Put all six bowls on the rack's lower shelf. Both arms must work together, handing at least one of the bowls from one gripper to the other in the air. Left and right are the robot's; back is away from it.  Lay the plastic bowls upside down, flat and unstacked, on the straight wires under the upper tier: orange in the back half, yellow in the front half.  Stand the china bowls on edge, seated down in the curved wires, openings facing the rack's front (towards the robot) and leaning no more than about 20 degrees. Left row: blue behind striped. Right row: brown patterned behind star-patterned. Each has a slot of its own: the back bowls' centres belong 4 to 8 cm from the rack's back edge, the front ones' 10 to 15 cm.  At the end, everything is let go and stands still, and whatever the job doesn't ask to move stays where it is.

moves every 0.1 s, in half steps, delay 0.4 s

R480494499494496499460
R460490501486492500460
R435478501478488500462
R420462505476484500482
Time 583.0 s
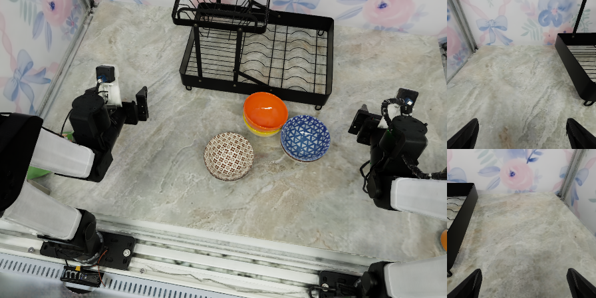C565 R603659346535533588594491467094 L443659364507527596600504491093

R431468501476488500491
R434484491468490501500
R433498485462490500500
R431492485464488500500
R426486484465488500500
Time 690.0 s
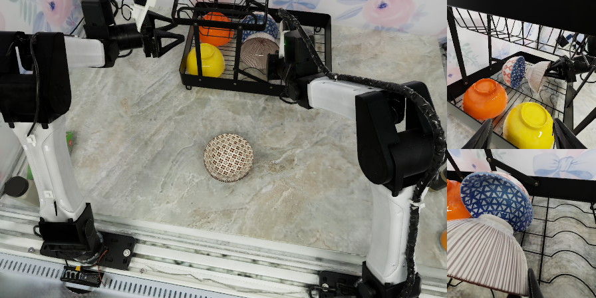C565 R544667397490552585599502511007 L475647400595512530532484407063

R496460515513500506494
R491472508509498505494
R492484501505498503494
R494488499
R494490499
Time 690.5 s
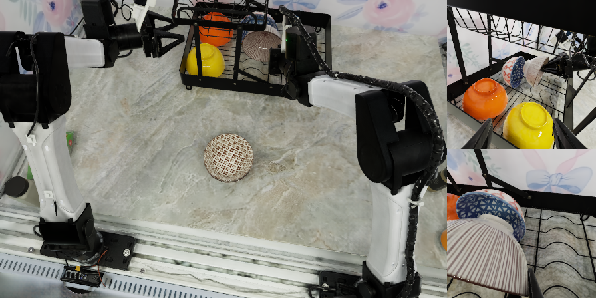C565 R546663401493546589600500508007 L475647400595512530532484407063

R496492499
R498492498
R500492498
R500494498
R500494498
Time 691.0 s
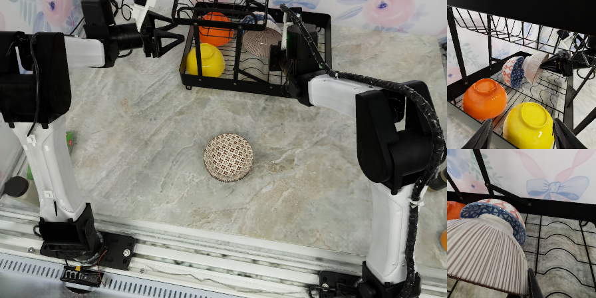C565 R546662402493544590600501507007 L475647400595512530532484407063

R500494498
R500494498
R498494498
R500494498
R500494498
R500494500
R493496505505498495494
R486498512512496488494
R483500521519494483494
R478506526523494478494
R476518526521494478494
R476536526516496477494
R485560519507498481494
R494572511502500486494
R497574507498502490494
R499570504497502492494
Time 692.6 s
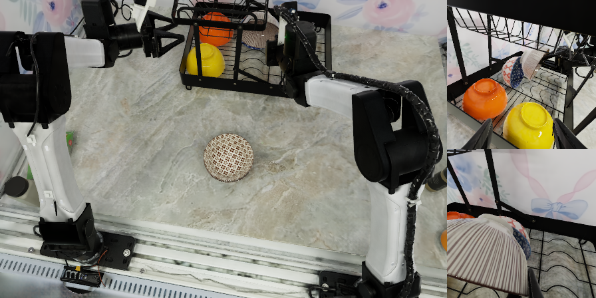C565 R542656405492532594599492512007 L475647400595512530532484407063

R497566496493502495494
R496564488491502495494
R495564481489502496494
R496568474487502496494
R496564476487502496494
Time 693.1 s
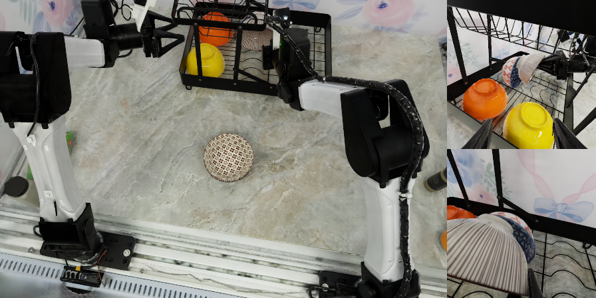C565 R542660407492531595599488512007 L475647400595512530532484407063

R497552482491502495494
R499560480480502499494
R498574476469500499494
R497584470462500500494
R498574474467500499494
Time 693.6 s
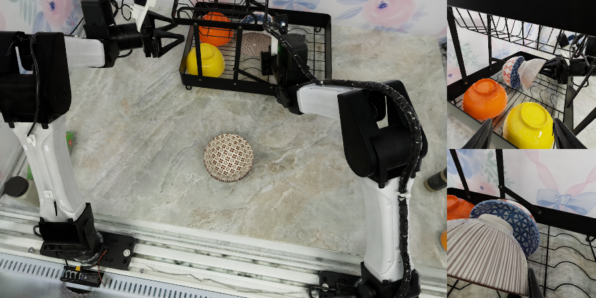C565 R541664404492533594598488513007 L475647400595512530532484407063

R497554482468500501494
R495548483464496500494
R493546481459496499494
R492546479458494501494
R495528493469496499494
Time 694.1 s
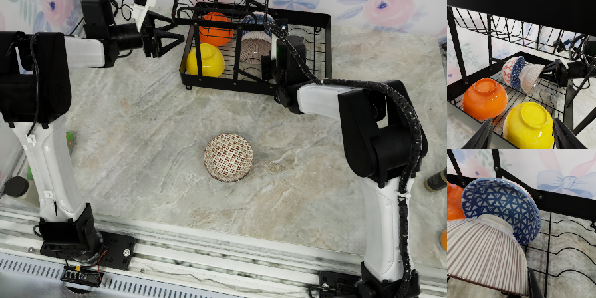C565 R542669403493543590599492512007 L475647400595512530532484407063

R497508505480496499494
R501512504488498498494
R500522500489500498494
R496524499492498499494
R496524499492498499494
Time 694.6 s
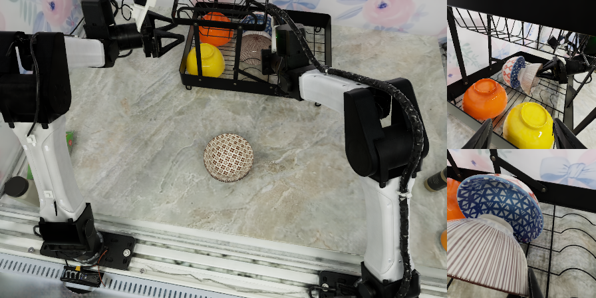C565 R541668403491554584599495514007 L475647400595512530532484407063

R496526499494498499494
R496524499494498499494
R496524501
R496524501
R496522499
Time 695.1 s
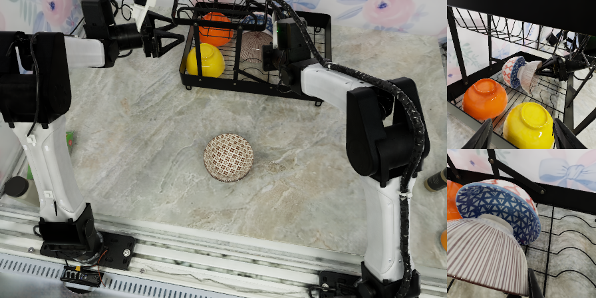C565 R542667404492556582599495514007 L475647400595512530532484407063

R497522496
R501520496
R504518497
R504514497
R504512497
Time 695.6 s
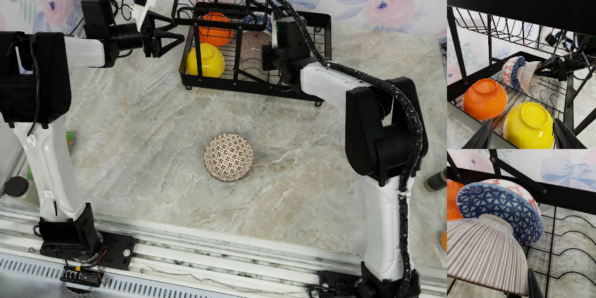C565 R541668404490557582599495515007 L475647400595512530532484407063

R504512497
R504512497
R504512497
R504512497
R502512498
R502506498498500500516
R500500500500500500516
R507486481500500500515
R517474459
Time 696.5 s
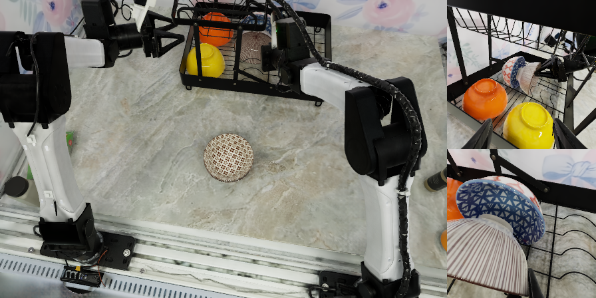C565 R541668404490557582599495515007 L475647400595512530532484407063

R525452421486498500514
R528410400480498501513
R517384398478496504506
R507400393470494505500
R503448384460494503500
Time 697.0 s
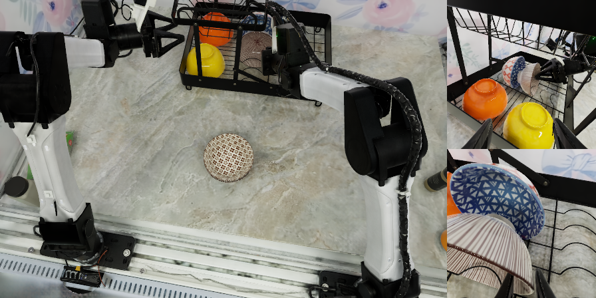C565 R543673399491560580599495514030 L475647400595512530532484407063

R504500402457496499500
R500520392453494498500
R496514381451494498500
R495496373451494498500
R492484366451494500500
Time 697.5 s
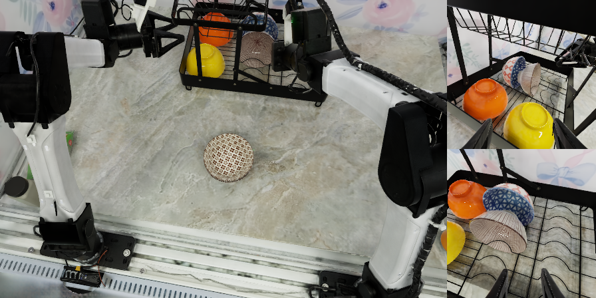C565 R544653387488565575599500516036 L475647400595512530532484407063

R491486364451494500500
R494492365449494500500
R490496364449492500500
R485494363447492499500
R482488369451494500500
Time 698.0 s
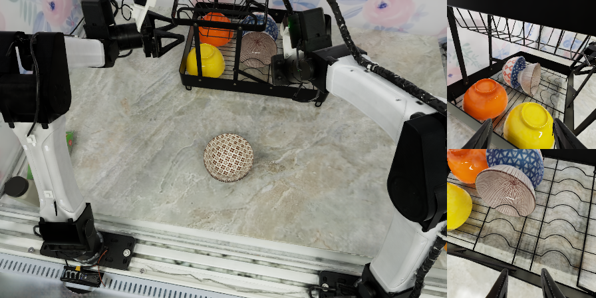C565 R542656371487581558598504518036 L475647400595512530532484407063

R474484370449494498500
R470480369449494498500
R474480379451494498500
R473488375447492497500
R477498376444494493500
